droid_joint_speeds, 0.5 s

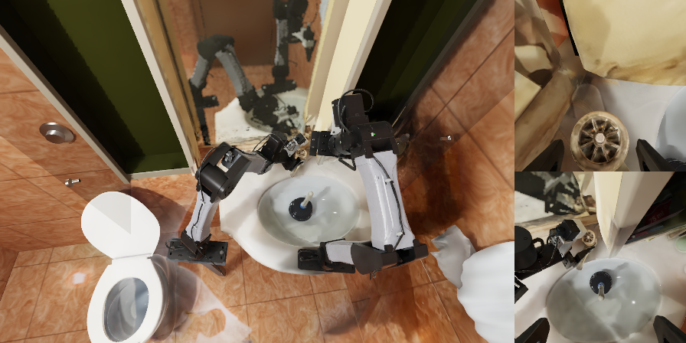R joints 15 77 100 -84 8 14, 280 -175 322, 48 0 -88, -2 -100 -1, 92. L joints -35 121 67 23 22 10, 408 -129 63, 42 -75 -51, -86 -51 4, 63. Camera -136 24 931, 46 2 -89, 7 -100 2

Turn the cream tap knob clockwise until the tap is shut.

[0.00, 0.00, 0.00, 0.00, 0.00, 0.00, 0.00, -0.27, 0.09, 0.03, 0.04, -0.85, -0.43, 0.30]
